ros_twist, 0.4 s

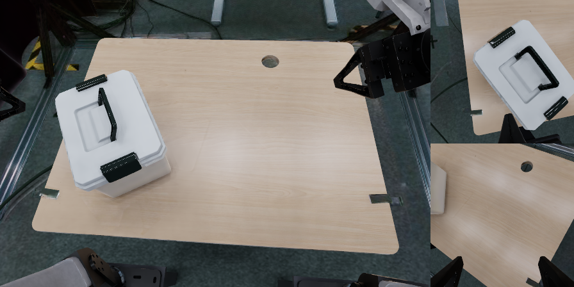R 325 -190 271, 38 39 -84, 47 -86 -18, 86. L 251 342 261, 47 -15 -87, -11 -99 11, 0. Camera 45 6 584, 44 6 -90, 7 -100 -4

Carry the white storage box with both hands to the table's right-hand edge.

right_twist: {linear: {x: 0.047, y: 0.115, z: -0.063}, angular: {x: 0.26, y: -0.04, z: 0.62}}
right_gripper: {position: 0.085}
left_twist: {linear: {x: -0.025, y: 0.070, z: -0.065}, angular: {x: -0.13, y: -0.13, z: -0.15}}
left_gripper: {position: 0.000}
